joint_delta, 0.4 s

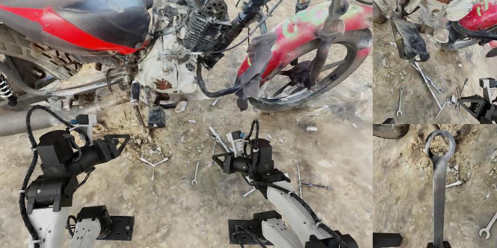R joints 11 57 22 -6 -42 17, 239 -122 302, 43 76 -49, 41 -65 -64, 6. L joints 7 36 48 -43 42 -30, 216 194 466, 72 -58 -38, -16 -67 73, 69. Camera -84 -5 1048, 53 0 -85, 3 -100 2

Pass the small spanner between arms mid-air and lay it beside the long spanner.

R566444478614415683494 L431431377714580316499
